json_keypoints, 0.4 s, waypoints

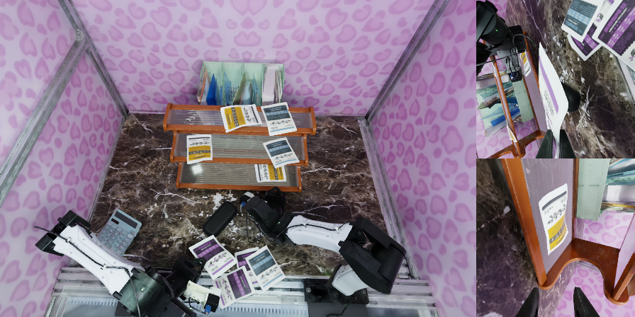R 300 -113 95, 85 -16 -51, 50 -7 86, 34. L 44 117 170, 62 -48 -62, -53 32 -78, 5. Camera -97 1 973, 52 2 -85, 4 -100 -1
{"right": {"points": [198.1, -93.7, 155.9, 286.0, -111.0, 71.7, 313.2, -114.9, 118.1]}, "left": {"points": [-30.5, 174.8, 243.8, 37.0, 120.7, 159.7, 50.5, 112.6, 179.5]}}

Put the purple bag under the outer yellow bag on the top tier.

{"right": {"points": [198.1, -93.6, 155.9, 286.1, -110.9, 71.7, 313.2, -114.9, 118.1]}, "left": {"points": [71.1, 156.4, 348.8, 162.1, 135.8, 272.7, 173.1, 133.0, 289.2]}}
